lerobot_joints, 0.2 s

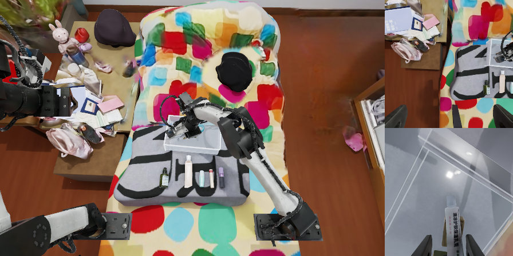R joints 36 164 125 -46 -13 -79, 402 31 37, -5 24 -97, 90 43 6, 37. L joints 14 77 98 -84 6 12, 273 357 493, 48 0 -88, 1 -100 1, 94. Camera -32 7 964, 45 0 -89, 0 -100 1
{"right_j1.pos": 36.2, "right_j2.pos": 163.5, "right_j3.pos": 125.2, "right_j4.pos": -46.0, "right_j5.pos": -13.2, "right_j6.pos": -79.3, "right_grip.pos": 39, "left_j1.pos": 13.5, "left_j2.pos": 76.8, "left_j3.pos": 98.4, "left_j4.pos": -84.1, "left_j5.pos": 6.4, "left_j6.pos": 11.5, "left_grip.pos": 100}

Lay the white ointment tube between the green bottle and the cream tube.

{"right_j1.pos": 36.0, "right_j2.pos": 164.4, "right_j3.pos": 126.0, "right_j4.pos": -44.6, "right_j5.pos": -16.0, "right_j6.pos": -80.3, "right_grip.pos": 39, "left_j1.pos": 13.5, "left_j2.pos": 76.8, "left_j3.pos": 98.4, "left_j4.pos": -84.1, "left_j5.pos": 6.4, "left_j6.pos": 11.5, "left_grip.pos": 100}
